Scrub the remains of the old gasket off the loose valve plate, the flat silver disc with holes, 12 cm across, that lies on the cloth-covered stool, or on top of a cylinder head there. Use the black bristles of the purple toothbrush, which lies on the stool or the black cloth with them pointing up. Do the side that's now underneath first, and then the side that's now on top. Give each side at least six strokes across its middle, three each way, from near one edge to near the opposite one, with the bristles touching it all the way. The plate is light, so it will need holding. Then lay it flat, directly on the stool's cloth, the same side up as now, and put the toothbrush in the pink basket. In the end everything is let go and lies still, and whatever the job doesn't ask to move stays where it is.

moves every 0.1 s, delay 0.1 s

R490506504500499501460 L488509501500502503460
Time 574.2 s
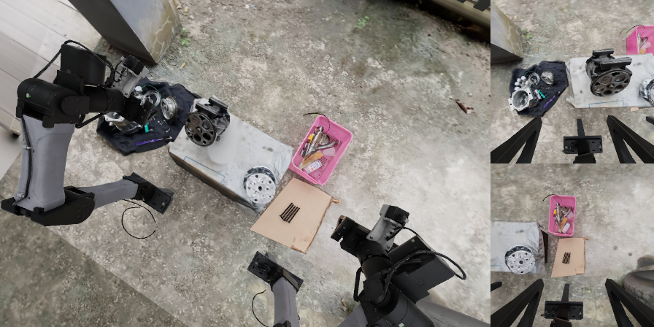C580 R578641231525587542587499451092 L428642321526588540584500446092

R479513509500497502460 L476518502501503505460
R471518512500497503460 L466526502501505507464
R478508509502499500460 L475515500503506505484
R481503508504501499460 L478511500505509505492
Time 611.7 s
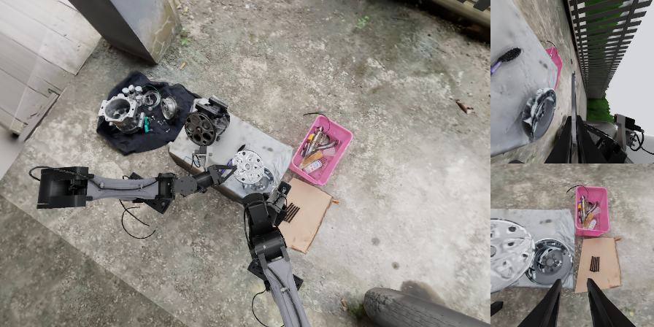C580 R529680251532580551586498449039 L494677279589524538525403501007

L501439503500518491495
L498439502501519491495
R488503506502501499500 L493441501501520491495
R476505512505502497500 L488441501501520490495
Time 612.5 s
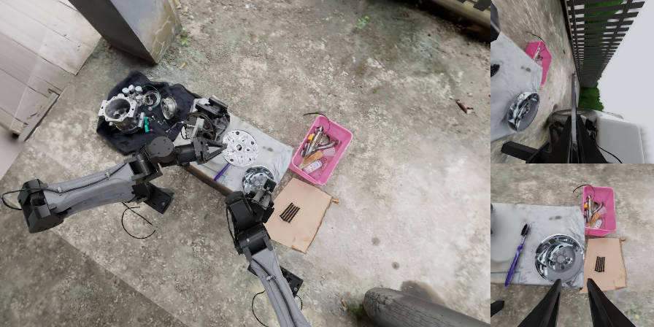C580 R516684255534577554587496451039 L485658293596520521518402508007

R475502527513509494500 L479447495505520487495
R475503528513509493500 L478446495506521487495
R476503526512508493500 L479449494507519488495
R475505527512508493500 L487455487508517489495
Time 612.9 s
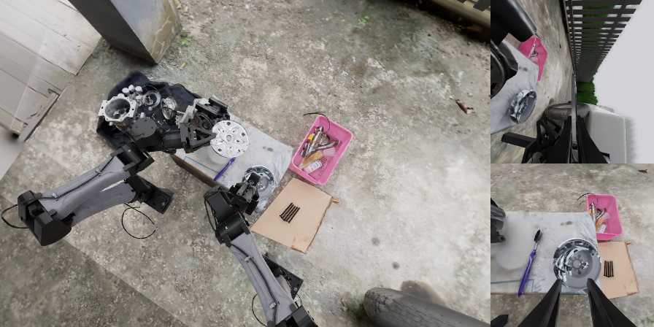C580 R507686262539572558585497447039 L477652299598515515514401510007

R476506528512508493500 L496463479508516491495
R478506526511507493500 L500468479508513492495
R478510526511507492500 L500469484509510493495
R478512527511507491500 L500469487509507493495
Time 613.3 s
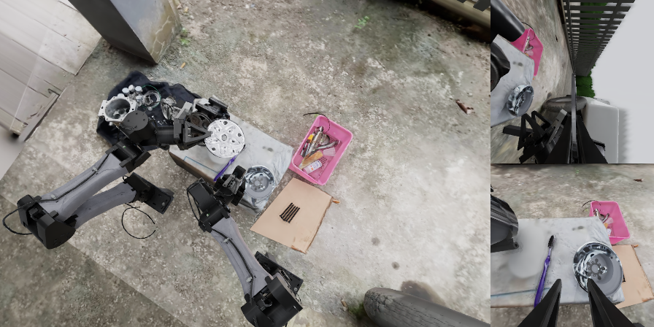C580 R497688270544565562583498444039 L475650298599512506512401510007

R480512525510506491500 L500469489509506493495
R481516525510506491500 L499473491508505494495
R484517523510506491500 L499481493507504495495
R485518523510506491500 L500490496505502497495
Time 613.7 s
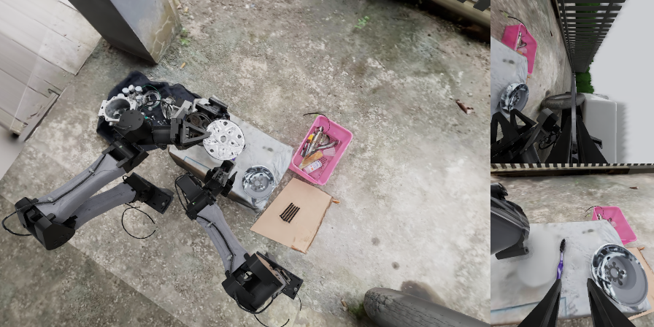C580 R489692278549559565580498441039 L475644296600508502508400506007

R492515515508505492500 L500496499503500498495
R497515510506504493500 L500498501
R500515508505503494500
R500517509504502495500
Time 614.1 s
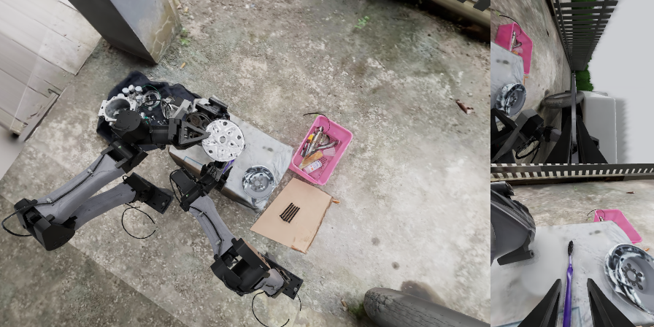C580 R485697284553553566579499438039 L475641295600505500505400502007

R500519508504502495500 L500502501
R501517507503502494500 L500502501
R502516506503502494500 L500503501
R502515506502502494500 L500503501
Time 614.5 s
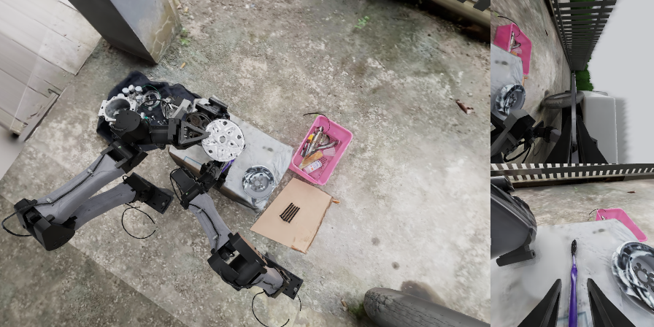C580 R484700285553552567578500438039 L475641295600505500505400502007

R503514506502502494500 L500503501
R503515506502502494500 L500503500
R504513504502502494500 L500503500
R504511502501502494500 L500503501
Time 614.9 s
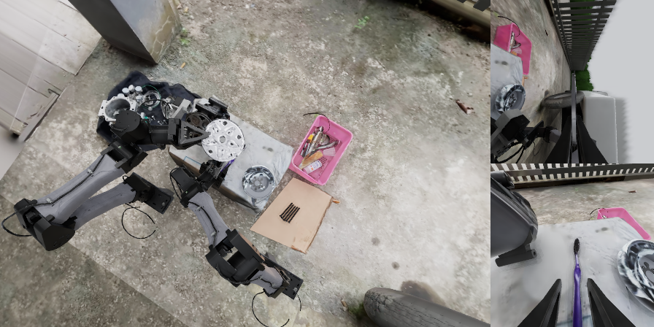C580 R483702287553551567578501438039 L475641295600505500505400501007

R504508501501502494500 L500503501
R505507501501501494500 L500503501
R506508500501501493500 L500503501
R507509499500502493500 L500503500
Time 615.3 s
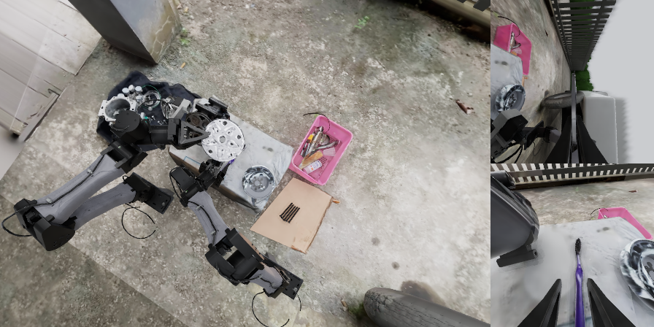C580 R483702287553551568578502438039 L475641295600505501505400501007

R506510498500501494500 L500503500
R505507498499501495500 L500502500
R503502499
R502500499
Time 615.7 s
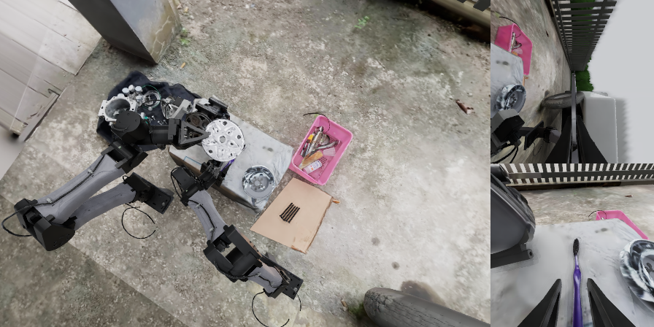C580 R484704287556548567577499437039 L475642295600505501505400502007

hold
hold
hold
R503514500
R505527500499502500500
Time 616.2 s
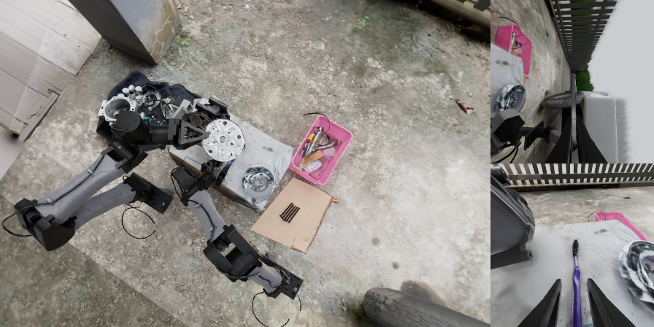C580 R484704287557547567577498436039 L475642295600505501505400502007

R505533499499501500493
R504534498499501500493
R503523499501501502495
R502514501502501503500
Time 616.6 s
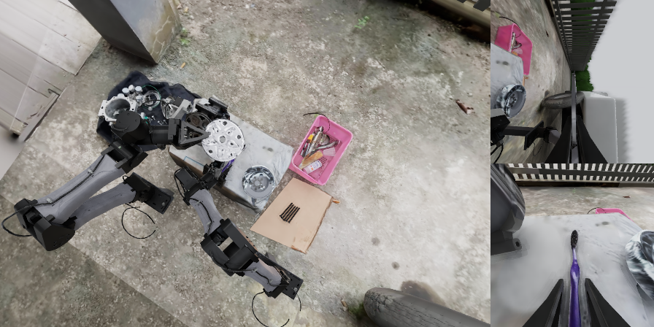C580 R485714287558548566577494436032 L475642295600505501505400502007

R502507501502501503493
R503506500501501502494
R503505499
R503505499
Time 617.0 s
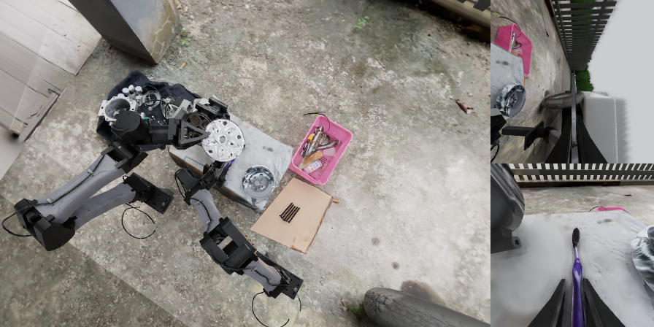C580 R484715287557547567577497436026 L475642295600505501505400502007

R504505499
R504505499
R504505499500501501474
R503504499500501501474
R502502500500501501487
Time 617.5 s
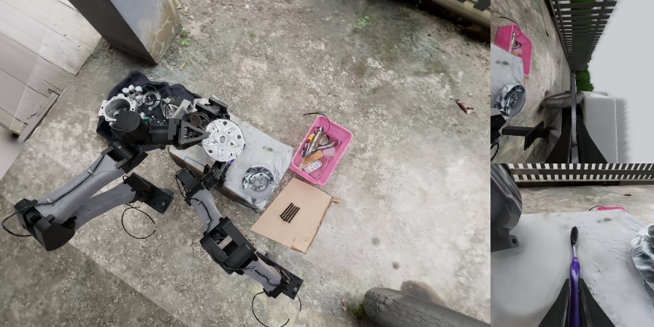C580 R485715287558547567577497436014 L475642295600505501505400502007

R501502500500500501487
R501502500499500500487
R501502499
R500502499
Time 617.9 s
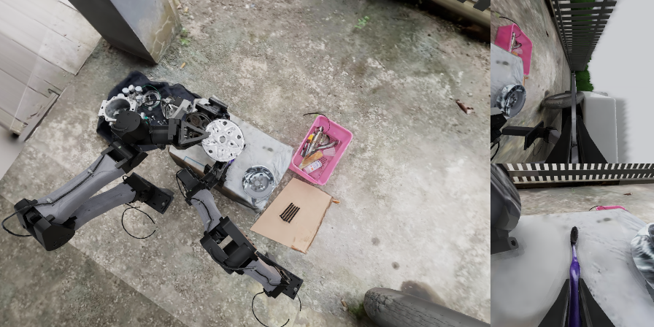C580 R485715287558547567576498435014 L475642295600505501505400502007

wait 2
R500492500
R500482500
R511465493500494500490
R522448486500489501490
R529433480502482502490
R521421488507477506490
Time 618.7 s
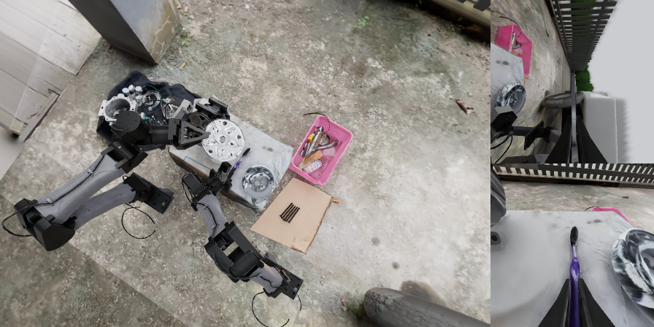C580 R493713280557549566579490439014 L475642295600505501505400502007

R509425492510473507490
R502436492510470507490
R499448490509469505490
R496454490508468504490
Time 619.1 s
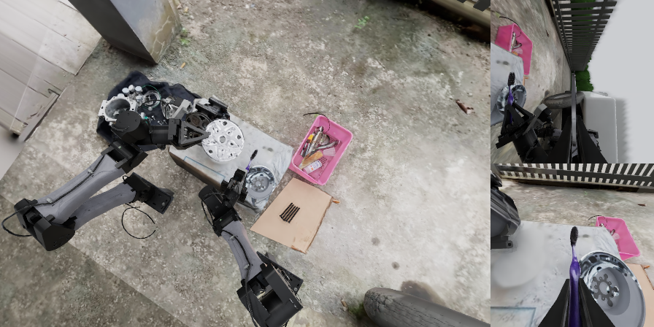C580 R503697272539551577590495458014 L475642295600505501505400502007

R492454491509468505490
R489455491510467506490
R489456490511467506490
R489458489511466506490
